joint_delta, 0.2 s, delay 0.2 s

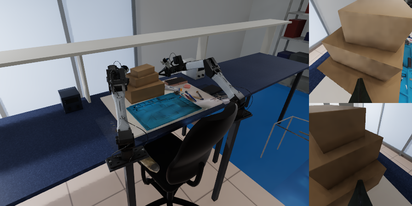R joints 13 149 127 -4 -48 -19, 620 -132 143, 43 86 -29, 89 -45 0, 0. L joints -12 130 102 -5 40 22, 568 166 151, 49 -76 -42, -84 -54 1, 0. Camera -668 604 745, 76 -41 -51, -47 -88 0

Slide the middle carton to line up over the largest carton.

R504513512498506506500 L501528523497517507500
